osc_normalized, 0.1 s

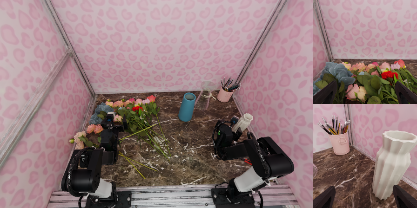R 349 -384 115, 73 -65 -19, -66 -75 2, 91. L 391 300 176, 100 1 -1, 1 -100 -2, 92. Camera -96 71 876, 63 -1 -77, -3 -100 -1

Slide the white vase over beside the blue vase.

[-0.018, -0.028, -0.004, 0.005, 0.010, -0.042, -0.99, 0.000, 0.000, 0.000, 0.000, 0.000, 0.000, -1.00]
